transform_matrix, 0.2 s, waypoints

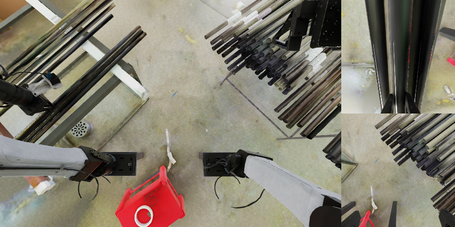R 276 -271 302, 46 1 -89, 0 -100 -1, 95. L 215 468 30, 0 1 -100, -65 -76 -1, 16. Camera 65 -10 539, 23 1 -97, 0 -100 -1
right matrix: 0.886 0.003 0.464 0.276 -0.002 -1.000 0.010 -0.271 0.464 -0.010 -0.886 0.302; gripper: 0.095
left matrix: 0.763 -0.646 0.003 0.215 -0.646 -0.763 0.013 0.468 -0.006 -0.012 -1.000 0.030; gripper: 0.016

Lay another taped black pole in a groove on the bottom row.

right matrix: 0.886 0.004 0.464 0.276 -0.001 -1.000 0.011 -0.271 0.464 -0.010 -0.886 0.302
left matrix: 0.766 -0.642 -0.007 0.213 -0.642 -0.766 0.001 0.465 -0.006 0.004 -1.000 0.030; gripper: 0.000
